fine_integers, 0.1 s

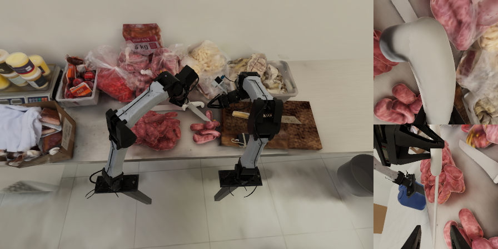R 311 -169 209, -8 92 -39, 73 -21 -65, 36. L 359 -32 219, 48 -10 -87, 76 -44 47, 24. Camera -190 -36 915, 49 -2 -87, -4 -100 -1
31143,-16859,20928,-18144,-8454,-4480,3644,35910,-3184,21928,23446,14189,5230,2376

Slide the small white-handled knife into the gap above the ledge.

30969,-16735,21038,-18068,-8268,-4343,3627,36108,-3264,21825,23378,14210,5386,1372
